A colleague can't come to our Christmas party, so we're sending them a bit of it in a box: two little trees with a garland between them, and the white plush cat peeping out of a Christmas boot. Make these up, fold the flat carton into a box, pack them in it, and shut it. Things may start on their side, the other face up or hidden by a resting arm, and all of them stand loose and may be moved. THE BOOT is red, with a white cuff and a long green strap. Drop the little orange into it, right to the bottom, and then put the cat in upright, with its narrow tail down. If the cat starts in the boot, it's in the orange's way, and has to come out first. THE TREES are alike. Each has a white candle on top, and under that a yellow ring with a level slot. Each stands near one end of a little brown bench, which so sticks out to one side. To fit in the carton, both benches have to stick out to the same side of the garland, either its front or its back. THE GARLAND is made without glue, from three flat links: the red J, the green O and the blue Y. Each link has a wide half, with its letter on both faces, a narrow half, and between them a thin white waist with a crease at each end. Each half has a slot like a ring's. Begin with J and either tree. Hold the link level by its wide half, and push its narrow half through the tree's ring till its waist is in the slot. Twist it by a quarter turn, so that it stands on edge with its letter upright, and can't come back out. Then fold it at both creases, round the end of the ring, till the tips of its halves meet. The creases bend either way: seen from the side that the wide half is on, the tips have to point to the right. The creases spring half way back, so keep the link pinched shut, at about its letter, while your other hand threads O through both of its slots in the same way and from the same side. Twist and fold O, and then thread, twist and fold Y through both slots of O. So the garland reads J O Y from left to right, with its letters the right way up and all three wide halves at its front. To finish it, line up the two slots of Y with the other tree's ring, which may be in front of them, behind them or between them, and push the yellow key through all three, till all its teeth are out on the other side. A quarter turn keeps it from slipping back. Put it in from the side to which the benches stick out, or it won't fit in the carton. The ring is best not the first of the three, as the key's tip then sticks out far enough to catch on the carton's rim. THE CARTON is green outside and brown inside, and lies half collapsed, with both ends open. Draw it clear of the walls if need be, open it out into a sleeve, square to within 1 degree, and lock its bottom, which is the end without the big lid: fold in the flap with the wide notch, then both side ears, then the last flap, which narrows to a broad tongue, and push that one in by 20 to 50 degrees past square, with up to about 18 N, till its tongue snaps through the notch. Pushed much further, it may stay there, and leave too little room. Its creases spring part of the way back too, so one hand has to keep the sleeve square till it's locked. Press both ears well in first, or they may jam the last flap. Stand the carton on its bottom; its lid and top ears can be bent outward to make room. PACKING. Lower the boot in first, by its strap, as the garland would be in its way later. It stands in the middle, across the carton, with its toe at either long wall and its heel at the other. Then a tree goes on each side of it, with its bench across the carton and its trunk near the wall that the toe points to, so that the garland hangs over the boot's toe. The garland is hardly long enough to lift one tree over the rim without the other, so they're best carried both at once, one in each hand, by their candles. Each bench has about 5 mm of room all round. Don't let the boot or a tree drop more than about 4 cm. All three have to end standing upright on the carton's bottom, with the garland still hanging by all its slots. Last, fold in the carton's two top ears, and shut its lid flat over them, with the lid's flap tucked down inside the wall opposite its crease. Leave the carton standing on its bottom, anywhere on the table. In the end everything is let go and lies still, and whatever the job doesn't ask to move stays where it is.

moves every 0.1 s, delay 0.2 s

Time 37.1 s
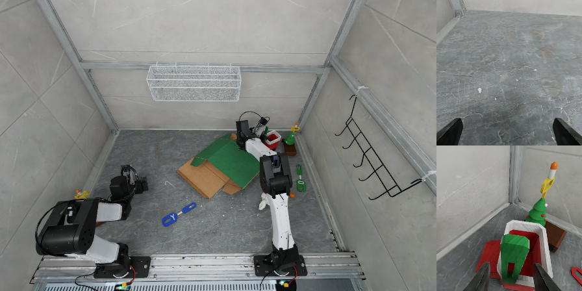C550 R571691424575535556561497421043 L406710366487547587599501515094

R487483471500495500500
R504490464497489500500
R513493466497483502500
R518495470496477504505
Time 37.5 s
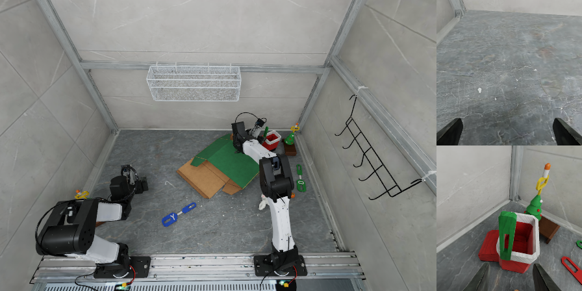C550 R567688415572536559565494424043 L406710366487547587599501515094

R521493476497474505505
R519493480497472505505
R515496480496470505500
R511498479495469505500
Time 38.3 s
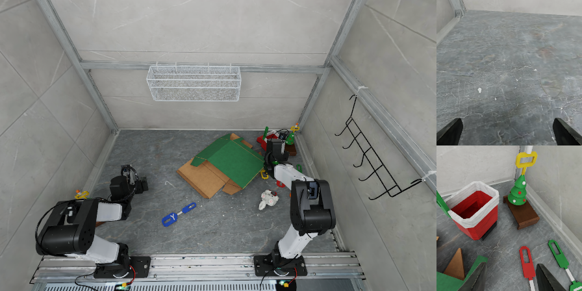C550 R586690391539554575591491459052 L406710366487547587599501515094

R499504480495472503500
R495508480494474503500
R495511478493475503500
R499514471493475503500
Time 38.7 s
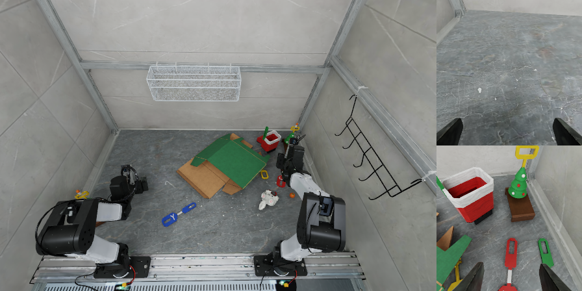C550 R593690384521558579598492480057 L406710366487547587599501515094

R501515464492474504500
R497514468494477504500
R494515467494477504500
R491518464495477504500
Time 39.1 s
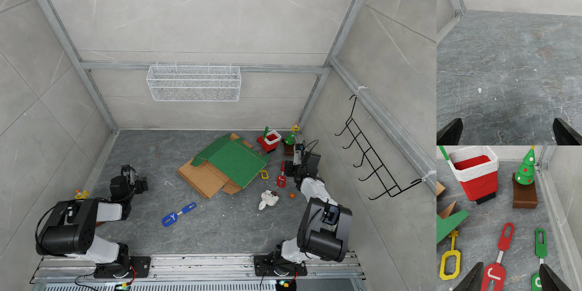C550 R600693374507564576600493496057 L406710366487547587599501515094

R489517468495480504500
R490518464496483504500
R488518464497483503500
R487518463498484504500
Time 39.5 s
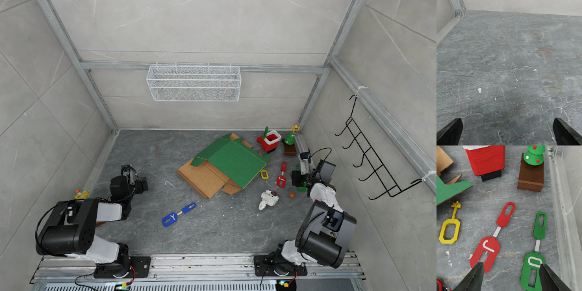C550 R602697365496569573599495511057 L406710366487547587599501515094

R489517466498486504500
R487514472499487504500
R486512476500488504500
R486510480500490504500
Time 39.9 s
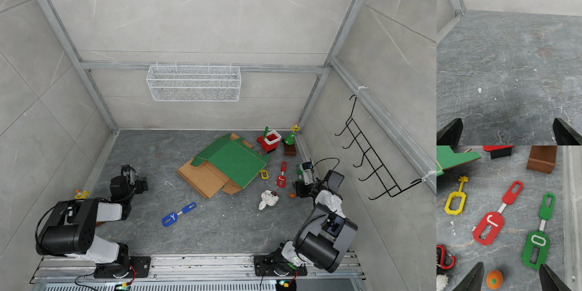C550 R603702354489571569598497520057 L406710366487547587599501515094

R486508483500491504500
R486506486500492504500
R487505487501493504500
R487505488501494504500
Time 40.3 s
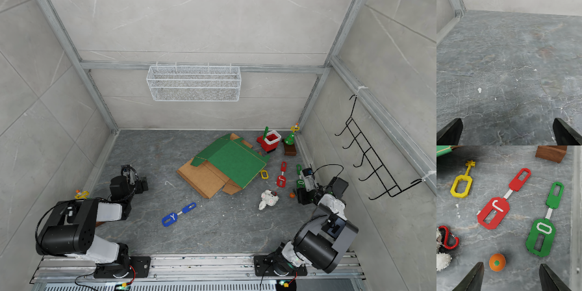C550 R603705349485572568597497525057 L406710366487547587599501515094

R488506488501494505500
R488505489500495505500
R488505491500495505500
R487504493500496505500
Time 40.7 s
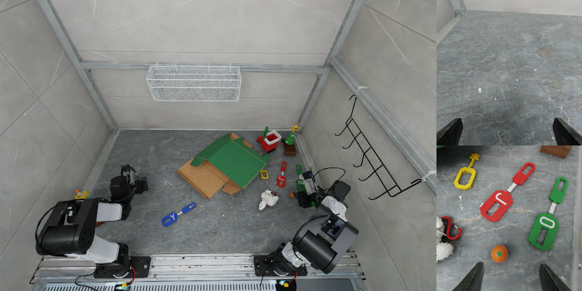C550 R603706346484572567596496527057 L406710366487547587599501515094

R487503495501496505500
R487503496501497506500
R487502497501497506500
R488502497501497506500
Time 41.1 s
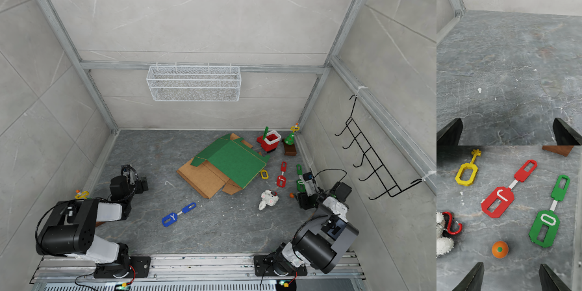C550 R603706346483573567596496529057 L406710366487547587599501515094

R488502497501497505500
R488502497501498505500
R488502497501498506500
R488502497501498506500
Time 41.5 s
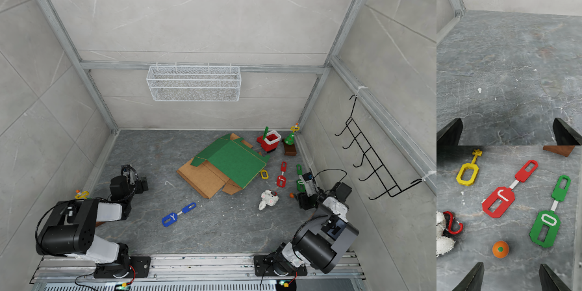C550 R603706346483573567596496529057 L406710366487547587599501515094

R489501498501498505500
R489501498501498505500
R489501498501498505500
R489502498501498505500
R489501498501498505500
R490501498501498505500
R491500498501498504500
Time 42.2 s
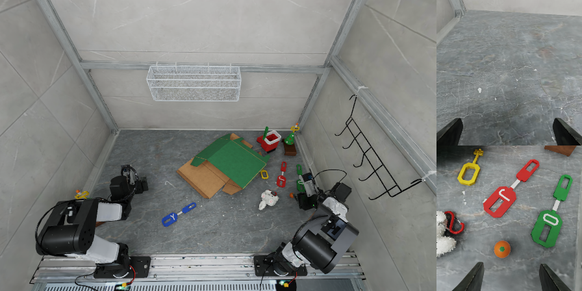C550 R602707345482572566596497529057 L406710366487547587599501515094

R491501498501498504500
R492501498501498504500
R492501498501498504500
R492501498500499504500
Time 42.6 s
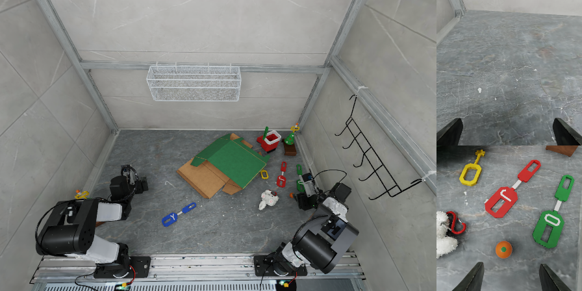C550 R602707345481572567595497530057 L406710366487547587599501515094

R492501498500499504500
R493501498500499504500
R493501498500499503500
R493501498500499503500
R493501498500499503500
R491510504505498505500
R489518508509498506500
R490518509509498506500
R494516512510499505500
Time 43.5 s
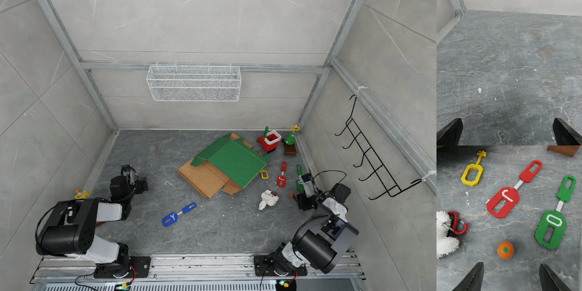C550 R600709345479570568595499531057 L406710366487547587599501515094

R499508516512499502500
R499508515512499502500
R498508513510499503500
R498504512508499502500
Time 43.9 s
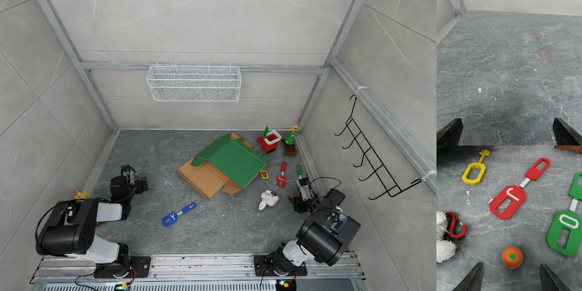C550 R599715347477565572595500530057 L406710366487547587599501515094

R498503510507499502495
R497504508505499501495
R496507505504499502495
R495509504503498502500
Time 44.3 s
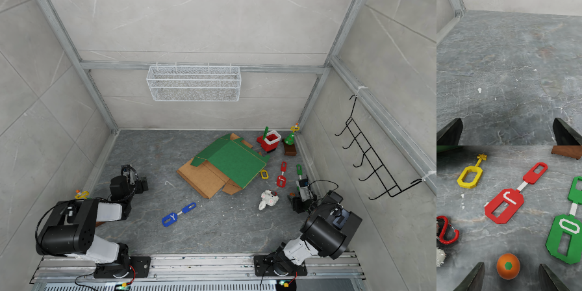C550 R600717349477561576595499530052 L406710366487547587599501515094

R496508504503498503500
R496505504503498502492
R496502503502499502495
R496501502502499502492
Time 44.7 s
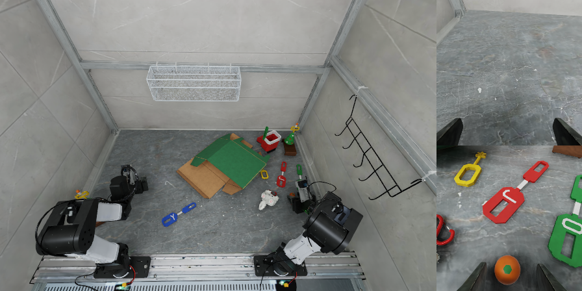C550 R600719350476560577595499530047 L406710366487547587599501515094

R495501501501499503492
R495501501501499503492
R494502501501499503495
R494502501501499503500
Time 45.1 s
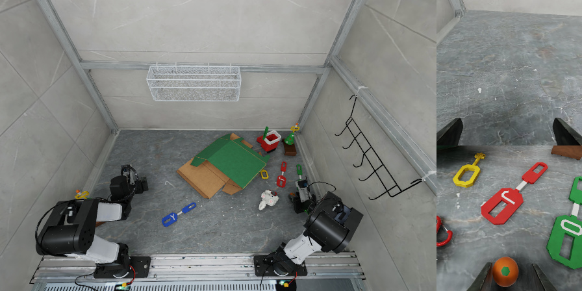C550 R600719350477559577595498530036 L406710366487547587599501515094

R494502501501499503500
R494502501501498503500
R494502501501498502500
R494502501501498502495
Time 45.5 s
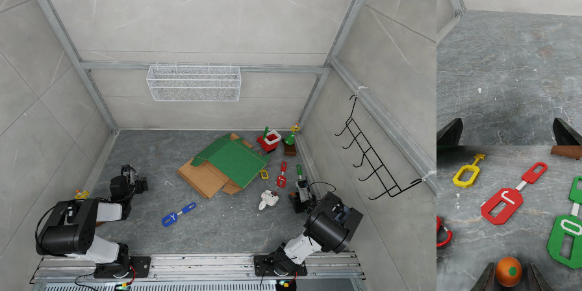C550 R600719350477559577595498530034 L406710366487547587599501515094

R495502501501498502495
R495502501501498502492
R495502501501498502492
R495502501501499502492
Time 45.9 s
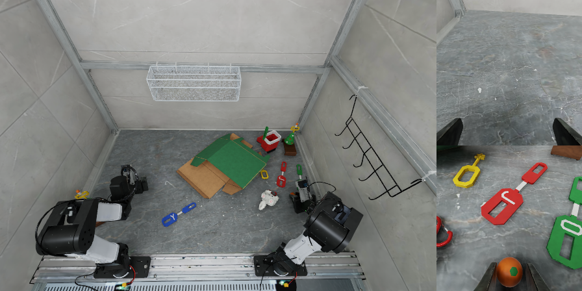C550 R600719350477559577595498530027 L406710366487547587599501515094

R495502501501499502492
R495502500500499502495
R495502500500499503495
R495502500500499503506
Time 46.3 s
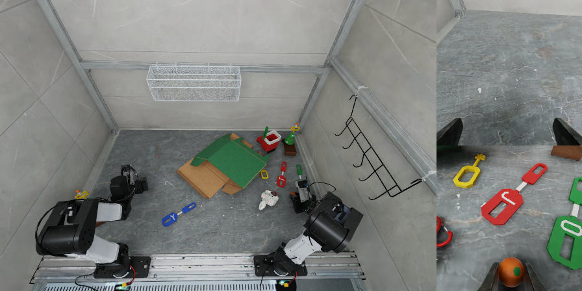C550 R600719350477558578595498530025 L406710366487547587599501515094

R495502500
R495502500
R495502500
R496502500
R497502500
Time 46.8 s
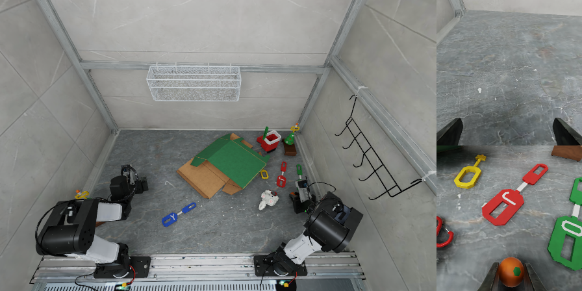C550 R599719350476558578595499531025 L406710366487547587599501515094

R498502500
R499502499
R499502499
hold
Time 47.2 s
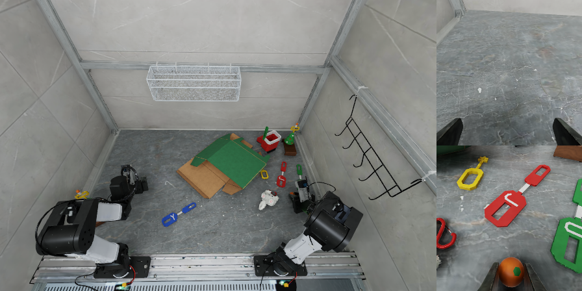C550 R598719350474557578595500531025 L406710366487547587599501515094

R500502499
R500502499
R500502499
hold
hold
hold
R500502499
R500502499
hold
hold
hold
hold
R500502499
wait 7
R499483503
R498465507499499499500
R495452526498498499500
R497444547500497497500
R495448559500497498500
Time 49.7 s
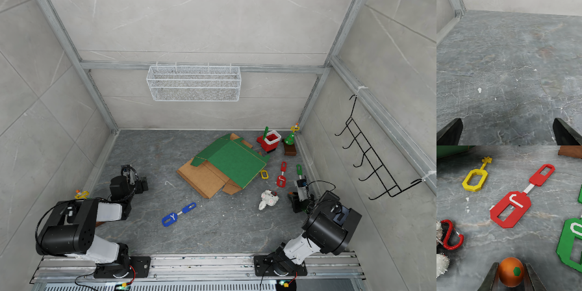C550 R597714352473559576595501533025 L406710366487547587599501515094

R494455558498498500500
R496465551497500501500
R498470545497500501500
R498472540
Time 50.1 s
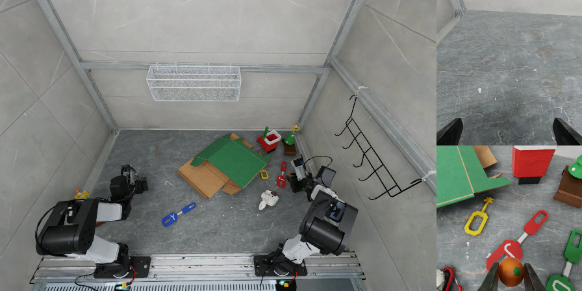C550 R593700371469561573592499539025 L406710366487547587599501515094

R498473541499500499500
R497472543500499499500
R497472544500498499500
R497474545500498499500
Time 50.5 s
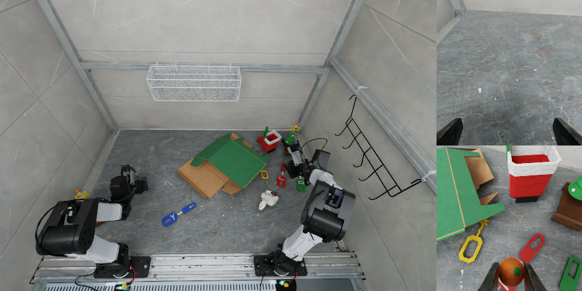C550 R591696384468564570591501541025 L406710366487547587599501515094

R496477545500498499500
R494479545501498499500
R494481544501498499500
R494481545501498498500
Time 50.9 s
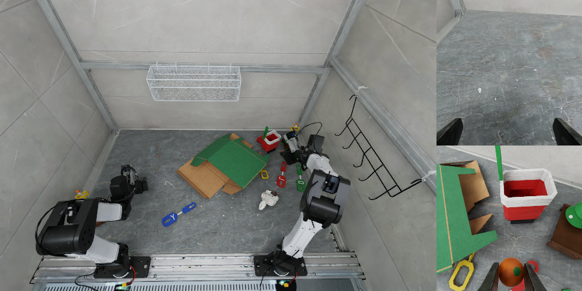C550 R589692398466565568590501543025 L406710366487547587599501515094

R496481543501498498500
R497482532
R498484525501498499500
R499485522
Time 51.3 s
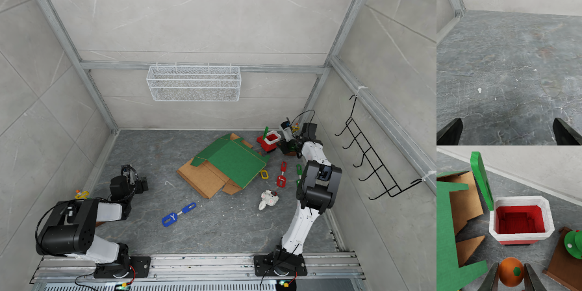C550 R586690412465567566589501546025 L406710366487547587599501515094

R499484524
R498484521502498499500
R497485517
R498484515503499500500
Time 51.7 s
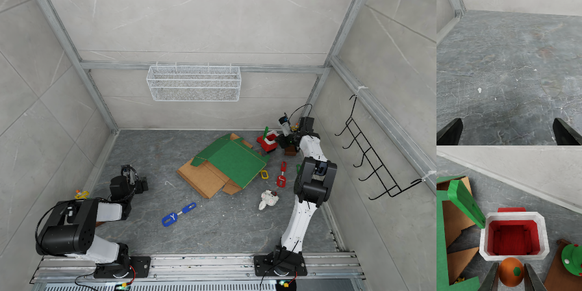C550 R586690417465568564588501547025 L406710366487547587599501515094

R499484513503499499500
R499484513503499499500
R500483514504499499500
R499484514504499500500
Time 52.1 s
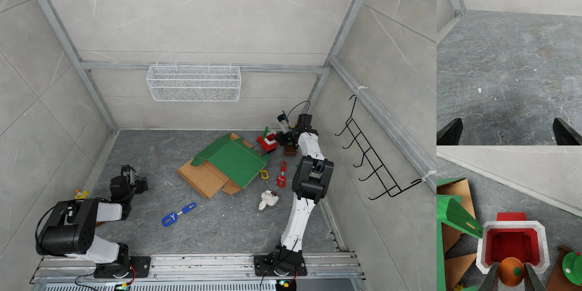C550 R585690421464569563588502548025 L406710366487547587599501515094

R500485511504499500500
R500485508504499500500
R500485506504499500500
R500484506505499499500
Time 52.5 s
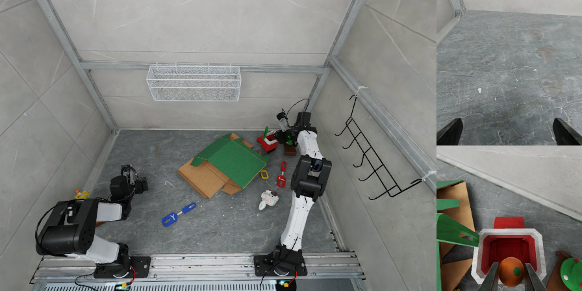C550 R585690423464570562588502548025 L406710366487547587599501515094

R500483506505499499500
R500483507505499499500
R501483507505499499500
R501483507505499499500
R501483507506499499500
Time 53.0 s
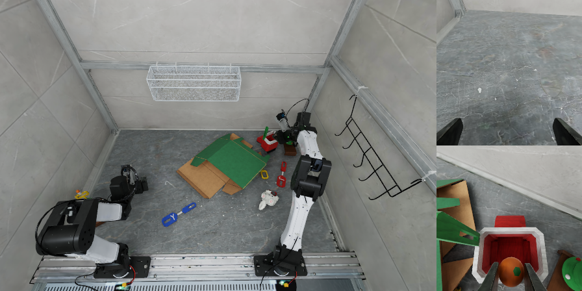C550 R585690422464570562588503548025 L406710366487547587599501515094

R501483507505499499500
R501484507505499499500
R501484507505499499500
R501484507506499499500
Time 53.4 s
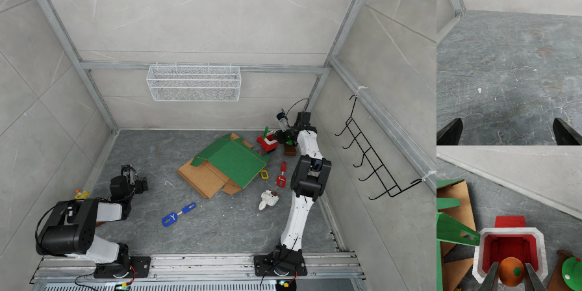C550 R585690422464570562588503548025 L406710366487547587599501515094

R501484507506499499500
R501484507506499499500
R501484507506499499500
R501484507506499499500
R501484507506499499500
R501485506505499499500
R500487505504499500500
R500491503
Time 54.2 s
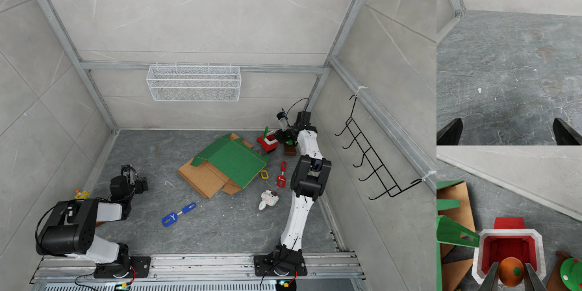C550 R585688424465569563588501548025 L406710366487547587599501515094

R499496501
R499498500
hold
hold
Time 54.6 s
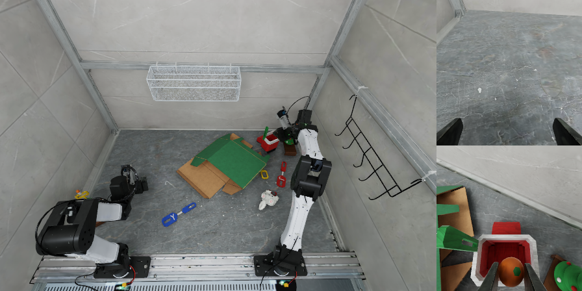C550 R585686424465568564588500548025 L406710366487547587599501515094

R497507502
R495513504501500501500
R495515505
R494521503
R494521503498501501500
R496521502
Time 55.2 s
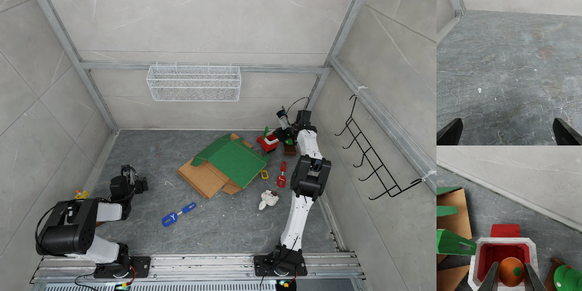C550 R584688426465566566587498548025 L406710366487547587599501515094

R497521501497502501500
R499522500497502501500
R500522499497502500500
R500523499497502500500
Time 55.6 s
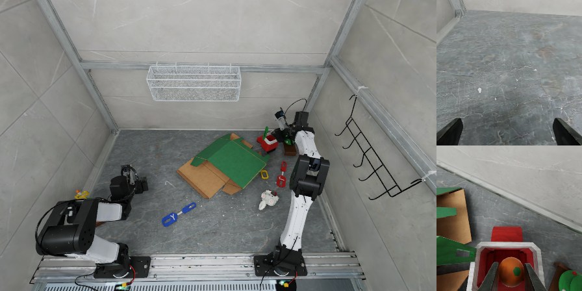C550 R583690427464566566587499548025 L406710366487547587599501515094

R500523498497501500500
R501520498497501500500
R501517498497501500500
R501515498497501500500
